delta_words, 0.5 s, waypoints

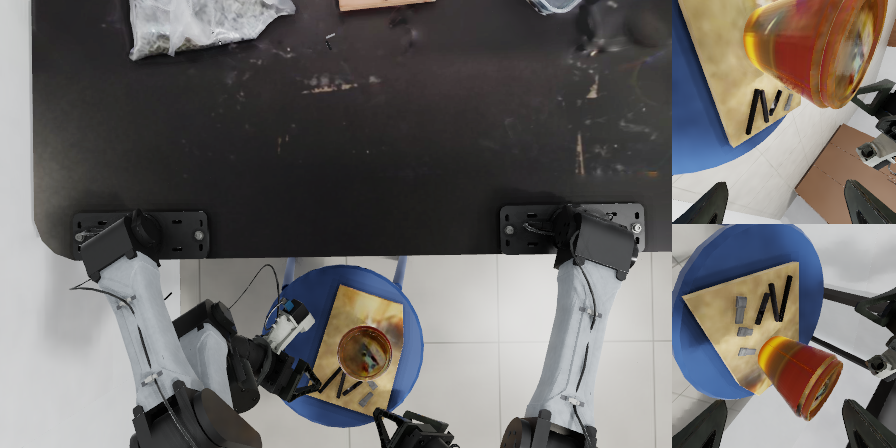R 51 1039 -324, -59 68 43, -64 -72 27, 82. L -112 1035 -254, 62 69 -39, 66 -72 -22, 82. Camera 874, -5 100 1, 100 5 0

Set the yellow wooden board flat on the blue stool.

R left 5 up 9 near 3 tipnear 1 tipleft 2 open 1 L right 1 up 2 away 2 ccw 1 open 1
